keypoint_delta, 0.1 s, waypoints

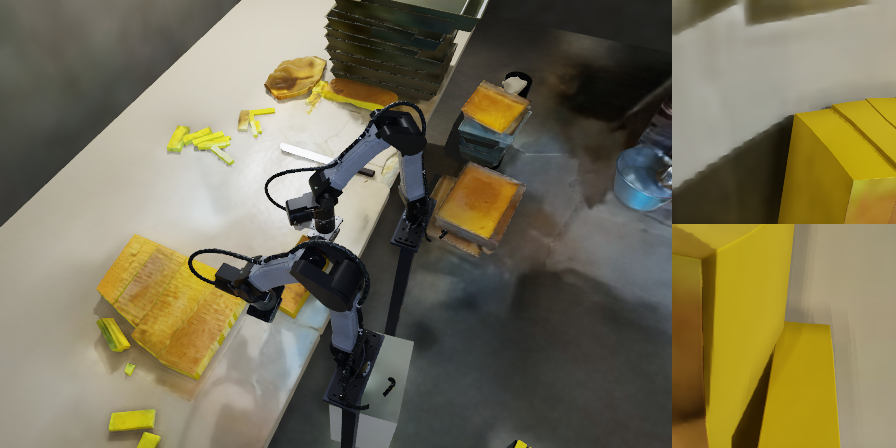R -25 1165 810, 4 100 -7, 47 4 88, 10. L -164 1154 609, 12 95 30, 39 -32 86, 0. Camera 1187, 0 79 61, 100 0 0

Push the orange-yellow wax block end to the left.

R460491448471493478465500469 L486502460510500499508500500
